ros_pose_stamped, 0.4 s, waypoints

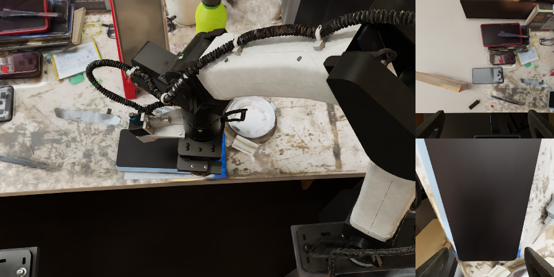R 181 -72 27, 0 -1 -100, 99 -16 0, 87. L 279 351 309, 46 0 -89, -2 -100 -1, 94. Camera -106 -56 702, 41 -3 -91, -8 -100 0
right_pose: {position: {x: 0.1810, y: -0.0720, z: 0.0272}, orientation: {x: 0.760, y: 0.649, z: -0.004, w: 0.002}}
right_gripper: {position: 0.0871}
left_pose: {position: {x: 0.2791, y: 0.3512, z: 0.3091}, orientation: {x: -0.971, y: 0.011, z: -0.237, w: 0.003}}
left_gripper: {position: 0.0940}

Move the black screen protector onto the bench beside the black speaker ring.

right_pose: {position: {x: 0.1802, y: -0.0772, z: 0.0522}, orientation: {x: 0.760, y: 0.650, z: -0.003, w: 0.003}}
right_gripper: {position: 0.0884}
left_pose: {position: {x: 0.2789, y: 0.3510, z: 0.3092}, orientation: {x: -0.971, y: 0.011, z: -0.237, w: 0.002}}
